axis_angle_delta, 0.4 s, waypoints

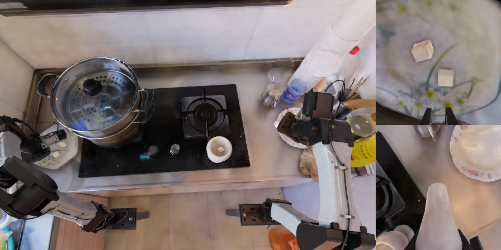R 286 -354 233, 39 -6 -92, -52 -83 -17, 34. L 270 577 79, 9 9 -99, -84 -52 -12, 15. Camera 28 5 924, 37 -2 -93, -3 -100 0

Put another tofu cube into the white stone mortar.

right position: 0.0 0.0 0.0; gripper: 2.2
left position: -0.2 -0.2 -1.4; rotation: -0.68 0.71 0.18 2.7; gripper: 2.9
